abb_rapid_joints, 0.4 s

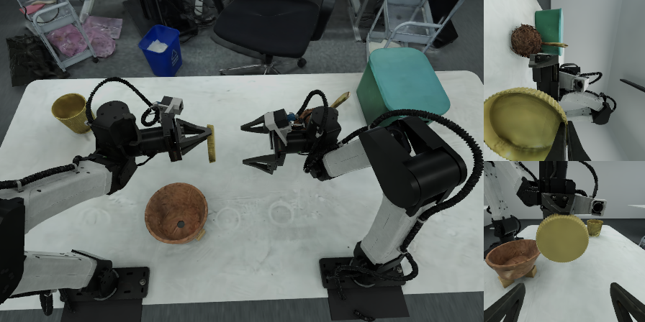R joints 20 107 36 69 -71 -2, 291 -39 148, 0 100 -1, 100 0 -1, 93. L joints -20 83 35 39 59 -85, 286 53 211, 19 -98 -8, 6 -7 100, 3. Camera -59 -8 728, 46 -3 -89, -4 -100 1
T_ROB_R: MoveAbsJ [19.6,107.5,36.2,68.7,-70.7,-2.1], vmax, fine, tool0;
T_ROB_R: g_MoveTo 93.3;
T_ROB_L: MoveAbsJ [-19.7,83.3,35.3,39.3,58.9,-85.0], vmax, fine, tool0;
T_ROB_L: g_MoveTo 2.7;

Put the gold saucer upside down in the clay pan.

T_ROB_R: MoveAbsJ [19.6,107.5,36.2,68.7,-70.6,-2.1], vmax, fine, tool0;
T_ROB_R: g_MoveTo 94.0;
T_ROB_L: MoveAbsJ [-19.7,82.5,35.4,40.4,58.3,-84.8], vmax, fine, tool0;
T_ROB_L: g_MoveTo 0.0;
